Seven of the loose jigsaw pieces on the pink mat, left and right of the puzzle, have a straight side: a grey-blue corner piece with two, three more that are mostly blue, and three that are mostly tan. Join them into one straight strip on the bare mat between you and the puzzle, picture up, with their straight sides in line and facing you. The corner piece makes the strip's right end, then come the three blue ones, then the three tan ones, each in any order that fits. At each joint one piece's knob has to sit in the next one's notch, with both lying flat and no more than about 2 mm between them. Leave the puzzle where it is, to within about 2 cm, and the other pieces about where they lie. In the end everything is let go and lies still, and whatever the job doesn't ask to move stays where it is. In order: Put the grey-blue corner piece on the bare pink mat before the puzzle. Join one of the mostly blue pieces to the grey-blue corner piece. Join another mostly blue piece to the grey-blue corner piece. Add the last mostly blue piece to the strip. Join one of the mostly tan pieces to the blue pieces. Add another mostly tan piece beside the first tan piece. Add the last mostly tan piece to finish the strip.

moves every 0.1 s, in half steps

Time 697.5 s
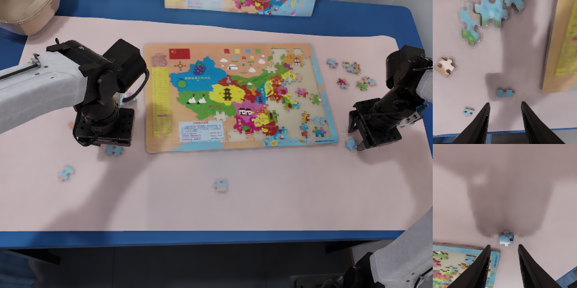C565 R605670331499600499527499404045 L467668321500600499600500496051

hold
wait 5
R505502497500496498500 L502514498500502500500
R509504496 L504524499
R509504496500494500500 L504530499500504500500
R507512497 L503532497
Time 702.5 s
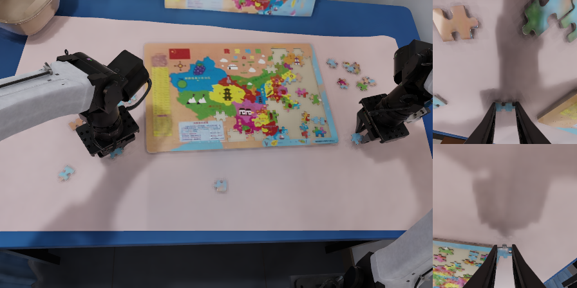C565 R607667331499600499529500404025 L467675320499600498582502558032

L503500507502490498500
L503496507502492498514
L501494506502494498511
L501480506502494498515
L501470506502494498507
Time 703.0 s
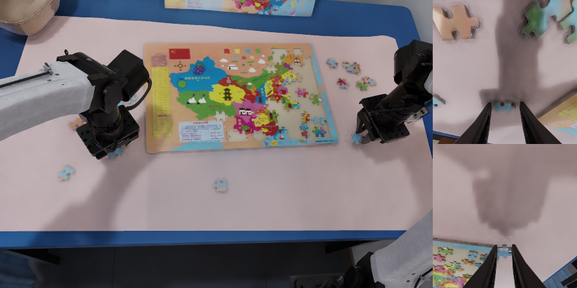C565 R607667331499600499529499404025 L467675320500600498581501559048

L501462506500494498500
L501456506502494498500
L502450509502494498500
L502450509502494498500
L502458509505494497500
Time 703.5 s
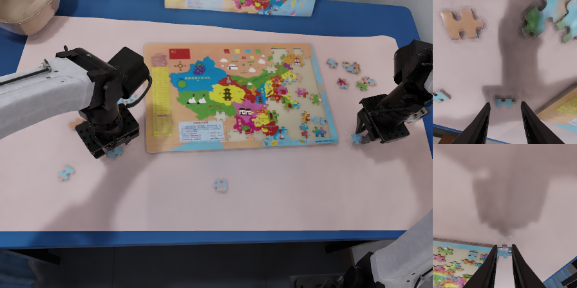C565 R607667331499600499529499404025 L467673320499600497581502559050

L502468509505494497500
L503476507505494497500
L503480507505494497500
L503480507505540497500
L503478507503584497500
L503478507503622497500
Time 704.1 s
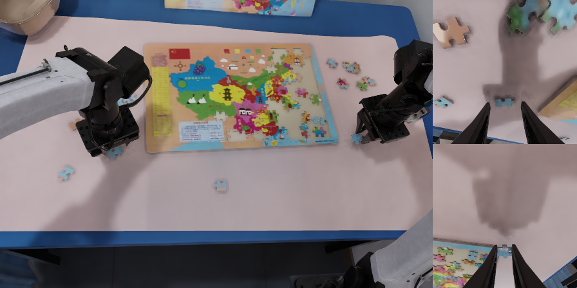C565 R607667331499600499529499404025 L467673320499600497591502541050

L502476509503642497500
L502476509503654497500
L502476509503658497500
L502476509503660497500
L500476508503662497500
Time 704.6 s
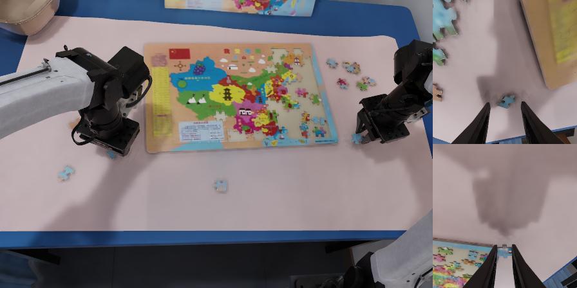C565 R607667331499600499529499404025 L467673321499600497588500452050

L500478508503662497500
L500476508503664497500
L502476509503664497500
L502476509503664497500
L502476511503664497500
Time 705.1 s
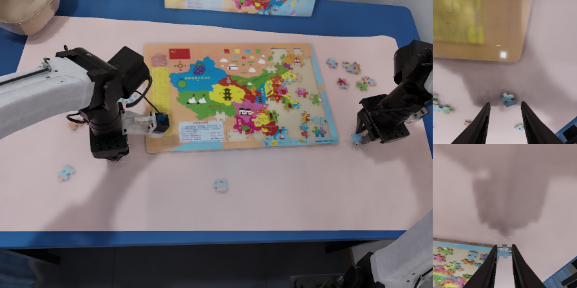C565 R607667331499600499529499404025 L467673321498600498509498400050

L502476511503662497500
L502476511503662497500
L502476511503662497500
L504476509503618497500
L504476509503574497500
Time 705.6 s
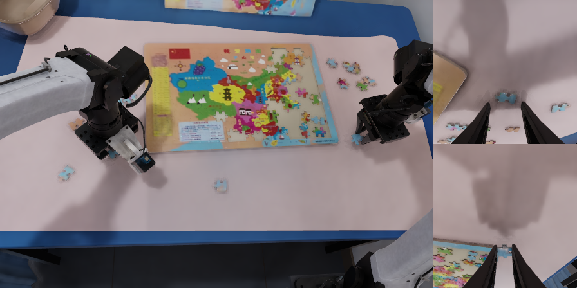C565 R607667331499600499529499404025 L467673321498600498429497430050

L504476509503538497500
L504476509503518497500
L504476509503508497500
L504476509503504497500
L505478507
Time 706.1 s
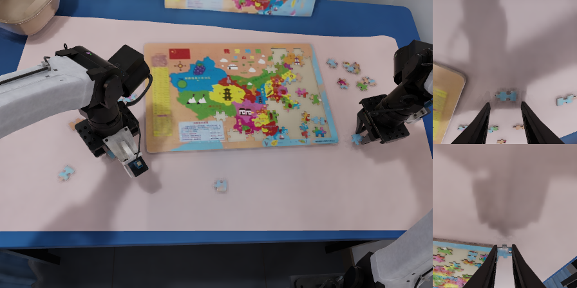C565 R607667331499600499529499404025 L468672321498600499420498439050

L503482505
L502488500
L502490500
L502492500
L504492501
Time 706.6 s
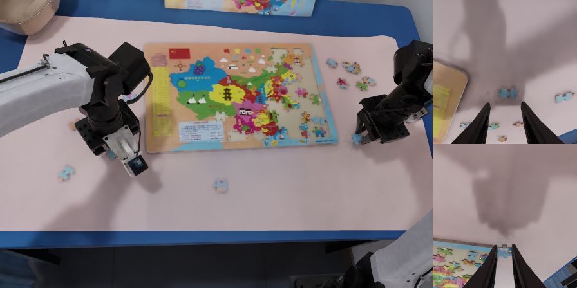C565 R607667331499600499529499404025 L468671321498600499420498440050

L504492501
L504494501
hold
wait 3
L501502494
L505504489
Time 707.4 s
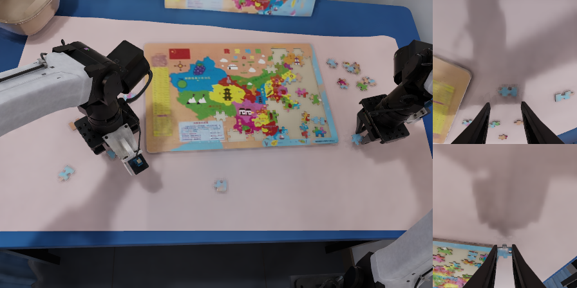C565 R607667331499600499529499404025 L468669322499600499420499439050

L505504485
L504508480500502500500
L504518482
L503526486
L501530494
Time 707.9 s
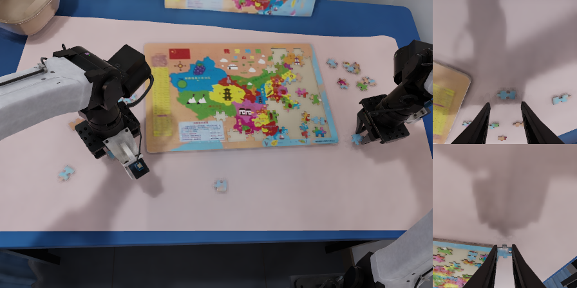C565 R607667331499600499529499404025 L469670320500600500420499440050

L501530496
L501530496
L499532494
L499534494
L499532494
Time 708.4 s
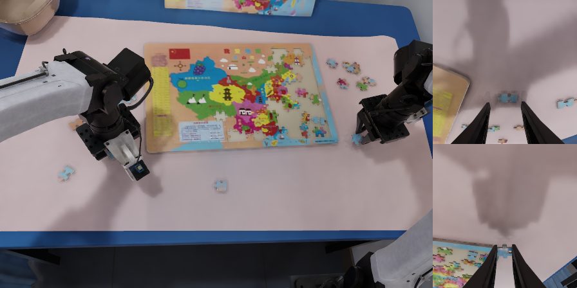C565 R607667331499600499529499404025 L469672320500600501420501440050

L499528494
L498528491
L496528489
L496528489
L496526489
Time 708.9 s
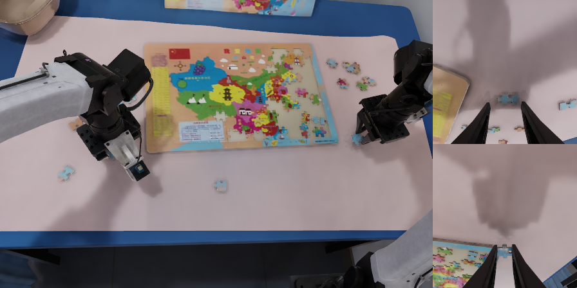C565 R607667331499600499529499404025 L469672320501600501420501440050

L498522491
L499518494
L499516496
L498510498
L498504500
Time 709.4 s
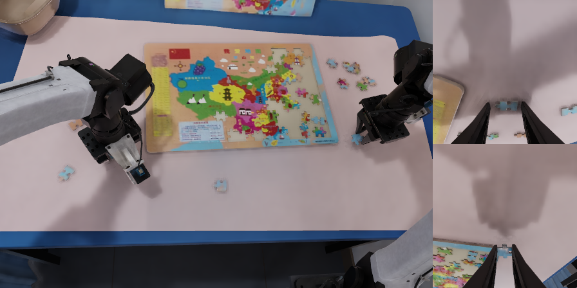C565 R607667331499600499529499404025 L469675319500600500420500440050

hold
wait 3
L500500500500500500477
L500496500500500500477
L498496498498500502487
L498496498498500502495
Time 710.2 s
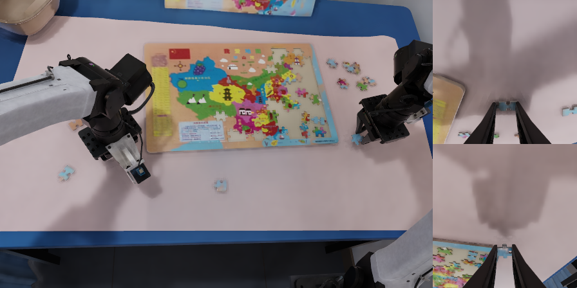C565 R607667331499600499529499404025 L469675319500600500420500440032

L498474498498500502495
L498452498500500502495
L495432493500500500505
L493418492
L521426488504484499500
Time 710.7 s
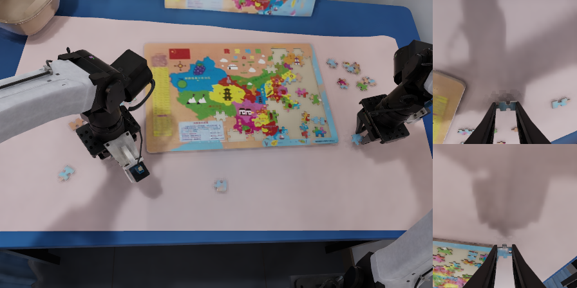C565 R607667331499600499529499404025 L468671318498600496421496439032

L550430486507468497500
L577444486509456496500
L582460479507448497500
L577478478502442498500
L573492475500438500500
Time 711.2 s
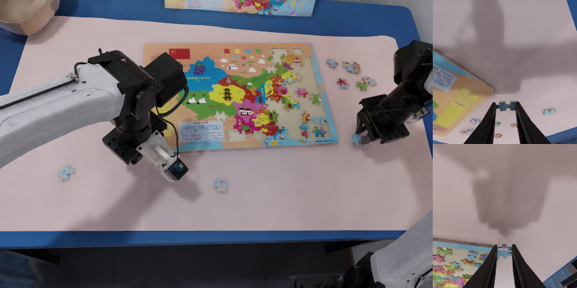C565 R607667331499600499529499404025 L484665314499600499437499422032

L573496475500436500500
L575492475502436500500
L578490478502438498500
L578490478502438498500
L577492478502436498500
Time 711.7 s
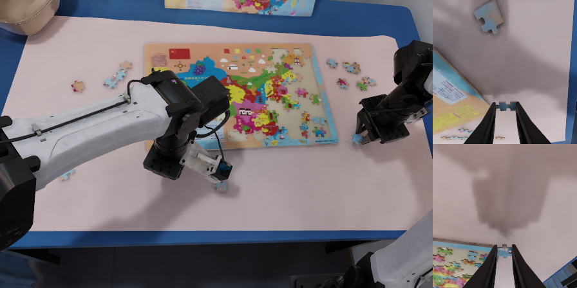C565 R607667331499600499529499404025 L499667308498600499467498406032

L577492476502436498500
L575494477502438498500
L566496480502444498500
L550494484502454498500
L535500489502468498500
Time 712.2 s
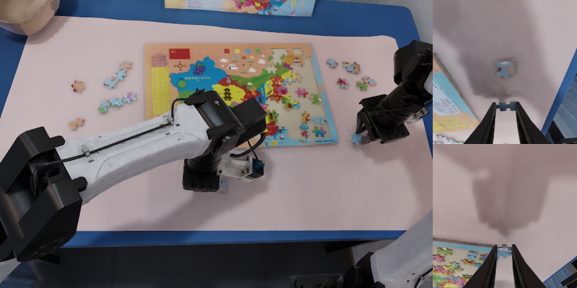C565 R607667331499600499529499404025 L513670303498600498497498400032

L528500494503480497500
L525502497503488497500
L524498501503494495500
L521492505505496495500
L517484508505498495500
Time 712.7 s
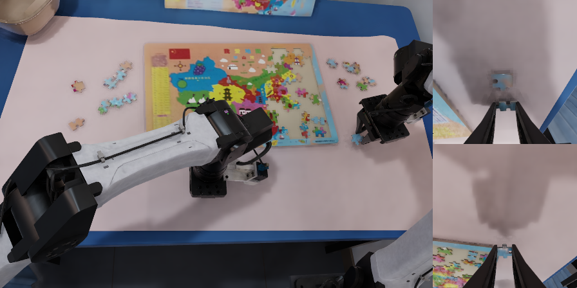C565 R607667331499600499529499404025 L515674301497600497504497400032

L516482510506498493500
L512484509506500493500
L511490506505500495500
L511492506505500495500
L509498506505500495500
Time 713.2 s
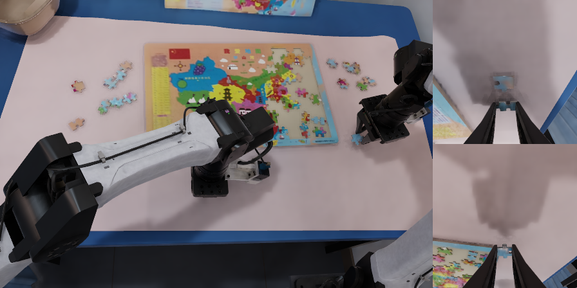C565 R607667331499600499529499404025 L516673302497600498504498400032

L509502506505500495500
L507508506
L509506506505500495500
L509504506
L507504506
L507504506
L507504506
L507504506
L507504506
L507504506
L507504506
L507504506
L507504506
L507504506
L507504506
L507504506
L507504506
L500484502
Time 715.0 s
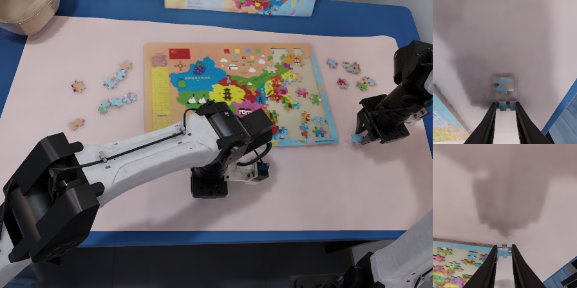C565 R607667331499600499529499404025 L516675302497600498504498400032

L492466500
L488440499
L485414501
L481404504505500495500
L482398506506502491500
